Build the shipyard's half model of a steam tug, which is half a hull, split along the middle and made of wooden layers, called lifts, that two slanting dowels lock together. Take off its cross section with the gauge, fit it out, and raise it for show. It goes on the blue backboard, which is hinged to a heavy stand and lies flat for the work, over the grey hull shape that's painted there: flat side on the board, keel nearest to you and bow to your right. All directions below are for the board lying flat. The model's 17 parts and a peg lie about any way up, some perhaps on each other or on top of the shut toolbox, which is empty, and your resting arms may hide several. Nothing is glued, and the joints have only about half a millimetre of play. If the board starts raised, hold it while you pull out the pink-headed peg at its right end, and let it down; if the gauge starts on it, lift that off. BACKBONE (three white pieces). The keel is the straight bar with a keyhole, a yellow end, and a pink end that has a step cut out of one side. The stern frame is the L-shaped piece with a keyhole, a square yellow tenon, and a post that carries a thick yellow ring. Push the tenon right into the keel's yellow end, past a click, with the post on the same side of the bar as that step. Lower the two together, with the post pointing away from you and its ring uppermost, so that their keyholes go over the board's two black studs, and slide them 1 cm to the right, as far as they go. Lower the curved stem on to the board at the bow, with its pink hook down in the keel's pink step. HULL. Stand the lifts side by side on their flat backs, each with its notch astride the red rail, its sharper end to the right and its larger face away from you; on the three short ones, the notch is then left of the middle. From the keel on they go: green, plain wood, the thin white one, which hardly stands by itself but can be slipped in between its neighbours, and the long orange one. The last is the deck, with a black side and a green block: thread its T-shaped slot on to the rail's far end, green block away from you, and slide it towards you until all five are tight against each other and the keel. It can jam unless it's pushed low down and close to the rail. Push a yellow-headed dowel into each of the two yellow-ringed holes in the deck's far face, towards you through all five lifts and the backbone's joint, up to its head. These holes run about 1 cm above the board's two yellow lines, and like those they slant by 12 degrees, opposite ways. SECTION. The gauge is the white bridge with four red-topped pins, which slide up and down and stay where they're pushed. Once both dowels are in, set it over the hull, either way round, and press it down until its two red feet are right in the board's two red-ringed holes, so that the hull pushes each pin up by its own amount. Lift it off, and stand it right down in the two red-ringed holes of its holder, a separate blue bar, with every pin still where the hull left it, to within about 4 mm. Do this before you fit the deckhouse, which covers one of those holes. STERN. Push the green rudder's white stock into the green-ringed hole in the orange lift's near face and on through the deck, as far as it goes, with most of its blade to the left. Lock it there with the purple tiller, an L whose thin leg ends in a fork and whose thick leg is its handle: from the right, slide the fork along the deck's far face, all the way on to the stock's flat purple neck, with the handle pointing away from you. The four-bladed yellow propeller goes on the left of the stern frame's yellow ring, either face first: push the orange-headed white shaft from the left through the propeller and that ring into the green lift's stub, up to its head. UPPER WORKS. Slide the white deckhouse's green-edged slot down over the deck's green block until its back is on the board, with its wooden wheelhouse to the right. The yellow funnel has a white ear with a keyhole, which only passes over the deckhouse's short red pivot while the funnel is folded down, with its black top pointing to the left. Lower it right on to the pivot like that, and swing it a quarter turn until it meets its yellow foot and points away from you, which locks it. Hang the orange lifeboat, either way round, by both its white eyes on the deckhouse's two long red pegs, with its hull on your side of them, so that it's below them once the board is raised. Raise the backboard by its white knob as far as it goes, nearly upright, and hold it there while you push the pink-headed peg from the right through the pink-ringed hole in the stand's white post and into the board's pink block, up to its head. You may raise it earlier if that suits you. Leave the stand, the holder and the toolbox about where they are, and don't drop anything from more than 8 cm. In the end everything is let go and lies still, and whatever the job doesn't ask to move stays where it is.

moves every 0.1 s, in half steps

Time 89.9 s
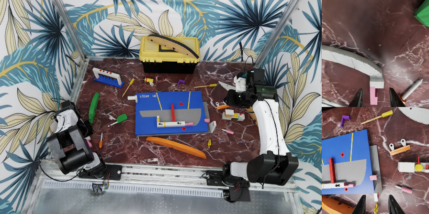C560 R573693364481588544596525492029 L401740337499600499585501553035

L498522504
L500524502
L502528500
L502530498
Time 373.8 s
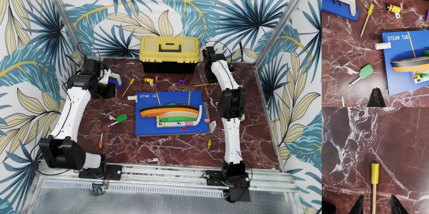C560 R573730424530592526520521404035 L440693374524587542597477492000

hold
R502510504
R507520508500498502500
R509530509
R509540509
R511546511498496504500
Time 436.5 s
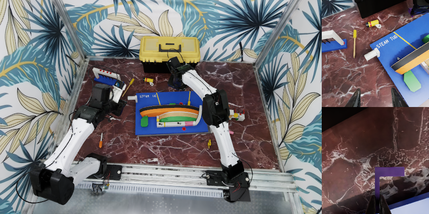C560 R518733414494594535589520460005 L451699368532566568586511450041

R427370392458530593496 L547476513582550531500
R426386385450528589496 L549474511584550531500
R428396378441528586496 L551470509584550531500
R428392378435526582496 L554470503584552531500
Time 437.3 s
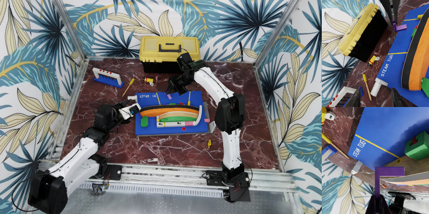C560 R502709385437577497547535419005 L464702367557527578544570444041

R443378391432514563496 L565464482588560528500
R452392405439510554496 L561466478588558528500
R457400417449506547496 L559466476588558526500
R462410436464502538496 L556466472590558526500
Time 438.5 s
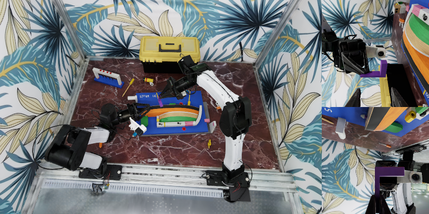C560 R494694371417551479532514406005 L483701361593501536495599511041

R493468484501496510496 L505492492514508503500
R497488492 L504494496508506501500
L502496496506504500500
R500508502 L502498498
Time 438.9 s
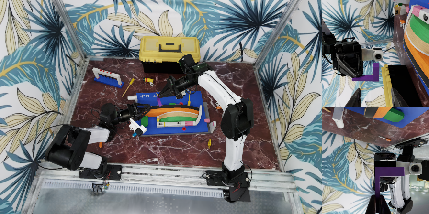C560 R493691369415548478533516407005 L484700360594500533494599515041

R502508502
R502508502
R502508502
R502508502
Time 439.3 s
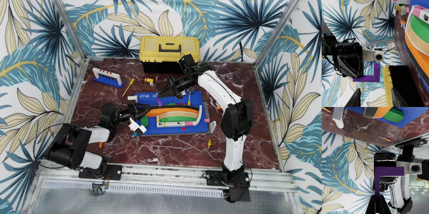C560 R493691369415548478533516407005 L484700360594500533495599516041

R502508502
R500508502
R500508502
R500508502
R500506502
R500506504
R500506504
R500506504
R500504504
R500504502
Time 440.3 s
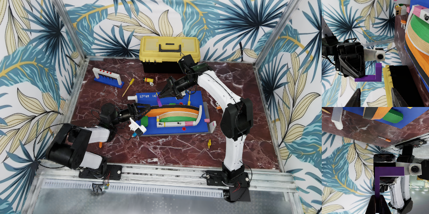C560 R493691369415548478533515407005 L484700360594499533495599516041

hold
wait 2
L518504507
L537506514498498500500
L537504514
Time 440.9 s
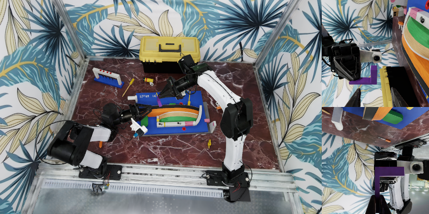C560 R493692369415548478533515407005 L486703360595502532494599513041

L539490520504496498500
L534480524508494495500
L531480520508496495500
L529480518508496495500
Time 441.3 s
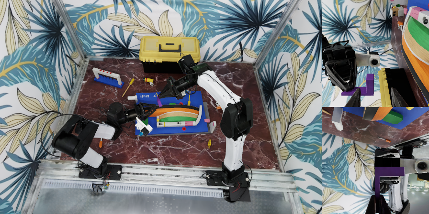C560 R493692369415549478533515407005 L491704362594502533493599513041

L527480514506498496500
L527480514506498496500
L521480511506498496500
L519482511506498498500
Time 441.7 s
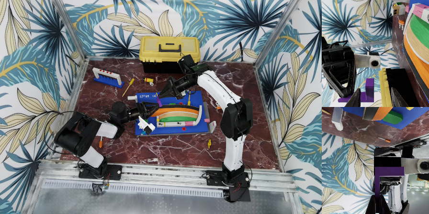C560 R493692369415549478533515407005 L493704364594502534493599513041

L521482509
L525482510
L525486510
L519488509
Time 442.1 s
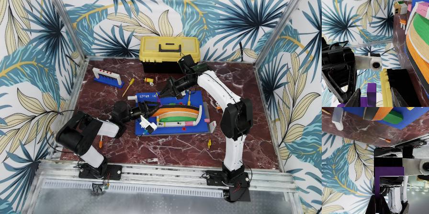C560 R493692369415549478533515407005 L495703365594501534494599514041

L514488505
L510486503
L510488503
L510488503
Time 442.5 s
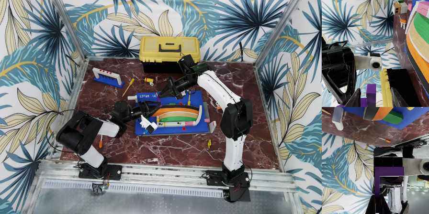C560 R493692369415549478533515407005 L496703365594501535494599514041

L510488503
L510490501
L506496502
L502500500
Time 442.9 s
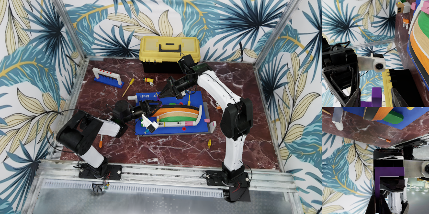C560 R493692369415549478533515407005 L497701365594500535494599516041

hold
hold
L500500500500500500460
L500500500500500500460
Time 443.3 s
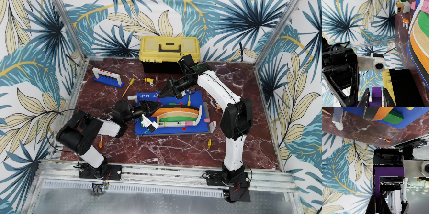C560 R493692369415549478533515407005 L497701365594500535494599516015

L500500500500500500482
L500500498500502500489
L500502498500502500489
L500500498500502500489
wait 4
R500498500498502500514
R500498500498502500510
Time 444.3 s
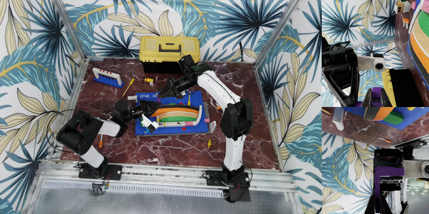C560 R493692369415549478533515407011 L497701365594500535494599516011

R500498500498500500508
hold
hold
hold
hold
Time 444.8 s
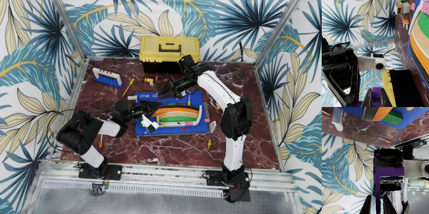C560 R493692369416549478533514407015 L497702365594500534494599516011

hold
R518486505 L509500521484496499490
R537476512 L519502541468494498490
R569478508522498497500 L531502570442488498490
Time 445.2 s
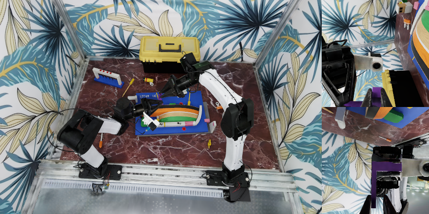C560 R496689371415549480532518407015 L500700368594501533495599511011

R596490502540496491500 L536510590420482499490
R613508481557490480500 L533520600402474500490
R622510462570486471500 L518522617394460501490
R627512448574482461500 L493524633388442505490
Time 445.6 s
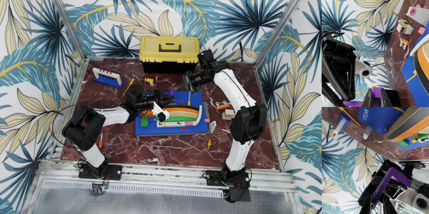C560 R513687378417556501532549419016 L514696371598511518493597477011

R630518433567478454500 L472528652385424511490
R635528423557476446500 L446532664383406518490
R633530449564474442500 L459528611389422513490
R633530475572472437500 L481538547390440509490
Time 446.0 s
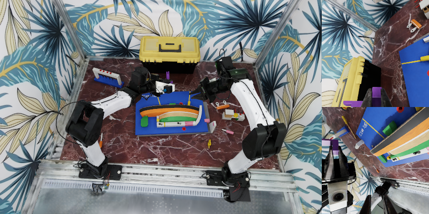C560 R532688368431571514551562440016 L510694395585531543507575434011

R637530485574470433500 L485542523392444509490
R638526489569466427500 L483548509396444509490
R640522491565464422500 L478548503400442508490
R630520494555464422500 L474554496402438510490
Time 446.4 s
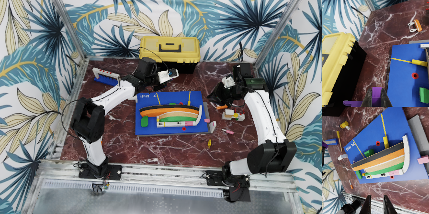C560 R553690365452582532575557467016 L509695399573552544525539412011

R624520492545466425500 L471558492405436512490
R604516495536470434500 L467564486409434514490
R588514496528474440500 L465570482413432514490
R564510502521480455500 L460578477415430518490
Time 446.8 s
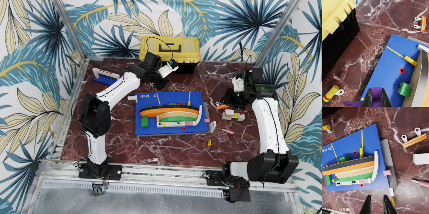C560 R568692363471587540592537485016 L506701400558572538551504414011

R548508505516486465500 L460584475417428519490
R530504506510490475500 L456586471423424521490
R520504507509494483500 L454588467427422525490
R514502507507498488500 L447586461434420530490
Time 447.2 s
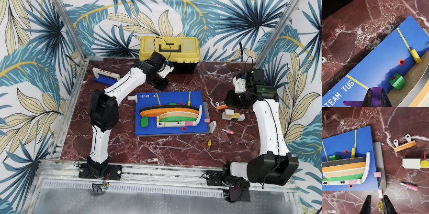C560 R571693363477588542595529492016 L502713398539588525578483439011

R512502505507500490500 L447580461438418534490
R510502505505500492500 L441574456444416538490
R510502505506500494500 L437570454449414541490
R508500505506500494500 L437568450457422543490
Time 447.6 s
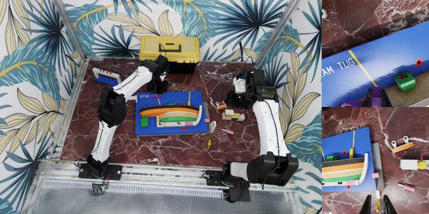C560 R572693363479588543596527492016 L496723394519598512596484477011

R504500504 L441566452463428544490
R502498504 L455554457474450536490
L470542468484470525490
L478524475491484517490
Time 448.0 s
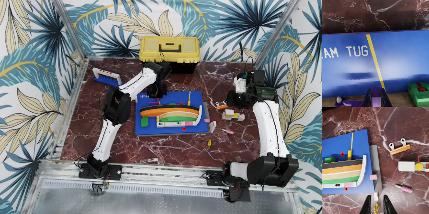C560 R573693363481587545596525492016 L493730390505600503600495501011

L481516481495490512490
L481516481495494512490
L483512485495496510490
L487508487497498510490
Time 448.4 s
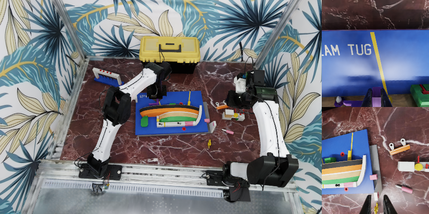C560 R573693363481587545596525492016 L492731389504600502600496504011

L487508487497498510490
L487506487497500508490
L487506489497500508490
L489504491496500504490
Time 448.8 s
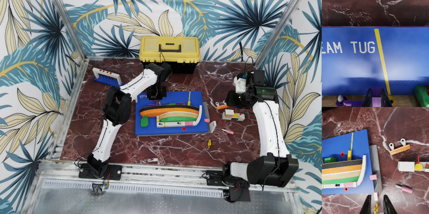C560 R573693363481587545596525492016 L491732388500600501600500504011

L494500496
hold
hold
hold
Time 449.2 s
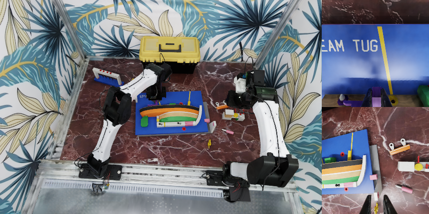C560 R573693363481587545596525492016 L490732387499600501600501504011

hold
L502502500
L502506498500500500490
L502510496
L504510498500500502490
L506510500
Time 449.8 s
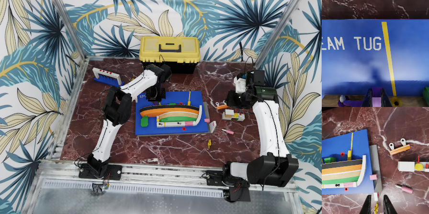C560 R573693363481588544596525492016 L489734386498600499600502504011

L508510501
L508514501
L506516502
L508514503
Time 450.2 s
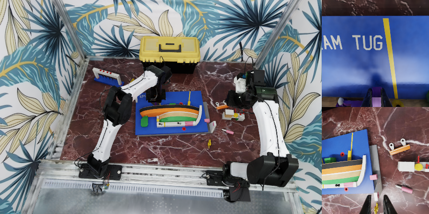C560 R573693363481587544596525492016 L489736385497600498600503504011

L508512503
L510508495502500498490
L509504485498500498490
L514500469492500497490
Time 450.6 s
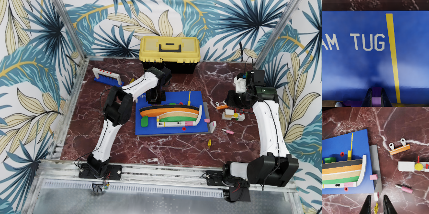C560 R573693363481588544596525492016 L489738384496600498600504504011

L517500449484500497490
L515500451484502497490
L513500455484502497490
L506500462486502497490
L496500468488500499490
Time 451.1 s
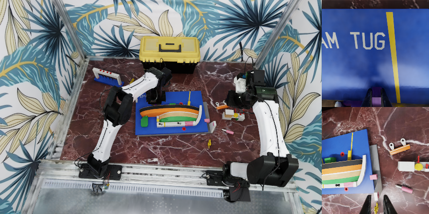C560 R573693363481588544596525492016 L489738384496600498600504505011

L490500473490500501490
L485500479492500501490
L479500479492500503490
L471500478490500505490
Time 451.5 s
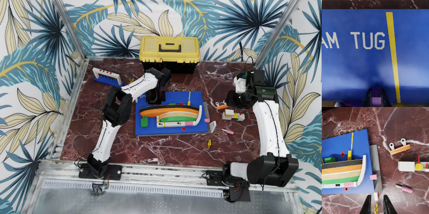C560 R573693363481588544596525492016 L489738384497600500600503504011

L468500476490502507490
L462500474488502507490
L456500475487502509490
L452500475487502511490
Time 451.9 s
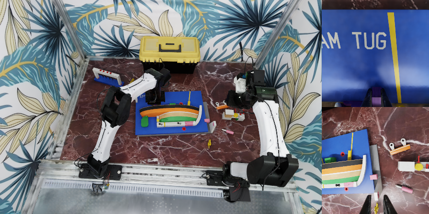C560 R573693363481588544596525492016 L489738384498600500600502504011

L438500472485502519490
L422502467484502525490
L424502467482502525490
L424502467482502525490
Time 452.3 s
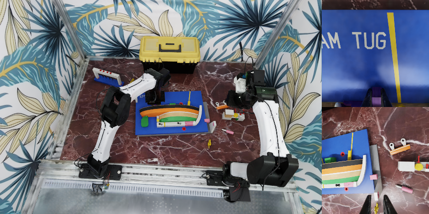C560 R573693363481588544596525492016 L489738384499600501600501504011

L424502467482502525490
L424502467482502525490
L424502467482502525490
L434502472483502521490
L442500476485502519490
L451500479487502515490
L455500483489502513490
L461500484491502511490
L465498488493502508490
L471498490492502507490
L476498494494502504490
L475498492494502504490
L475498492494502504490
L475498492494502504490
L475498492494502504490
L476498494494502504490
L475498492494502506490
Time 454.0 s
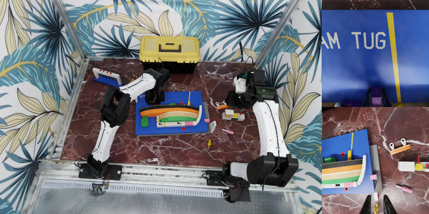C560 R573693363481588544596525492016 L489738384500600501600500504011

L475498492496502506490
L476498494497502508490
L476498494497502508490
L475500492495502508490
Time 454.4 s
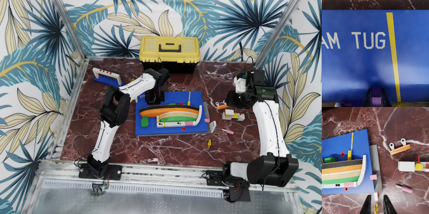C560 R573693363481588544596525492016 L489738384501600501600499504011

L476500494495502508490
L482498495497500508490
L488498499499500508490
L494498500499500508490
L500498504501500508490
L500498504501500508490
L514502507
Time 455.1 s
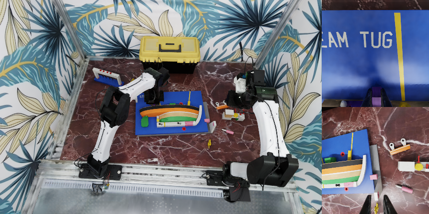C560 R573693363481588544596525492016 L487737384498600500600502504011

L523502509
L525500510
L523498517
L522496523506498498490
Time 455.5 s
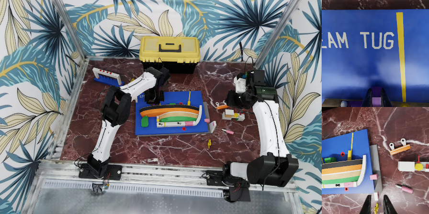C560 R573693363481588544596525492016 L487737384496600498600504504011

L522494523508498495490
L523494521508500495490
L523494519508500495490
L523494519508500493490
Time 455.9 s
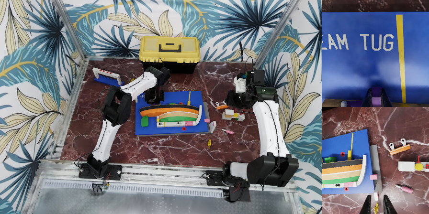C560 R573693363481588544596525492016 L487737384495600498600505504011

L523494519508500493490
L523494519508500493490
L523494517508500493490
L521496513508500493490
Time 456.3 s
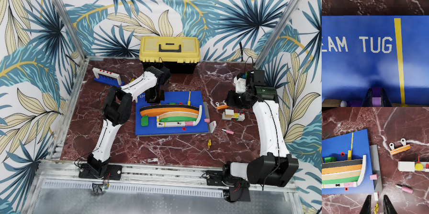C560 R573693363481588544596525492016 L487737385495600498600505504011

L519494515508498493490
L515494515508498493490
L515496513506498496490
L513496511506498496490
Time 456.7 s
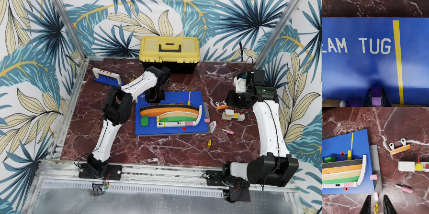C560 R573693363481588544596525492016 L488737386495600498600505505011

L511496509506500496490
L509498509506500496490
L505500508
L503498508
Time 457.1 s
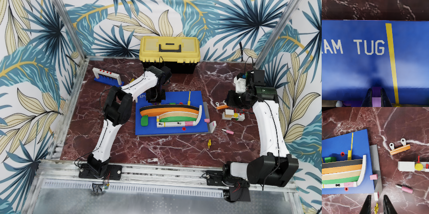C560 R573693363481588544596525492016 L490737387498600501600502505011

L500500506
L487500489496502504490
L483500481492502507490
L485500479492502507490
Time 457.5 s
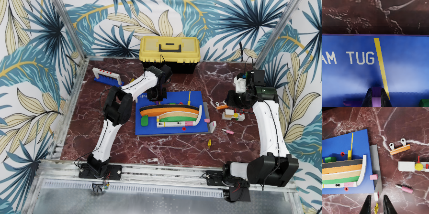C560 R573693363481588544596525492016 L491737389500600505600500505011

L485500479490500507490
L487500483492500505490
L491498489494500504490
L495498492
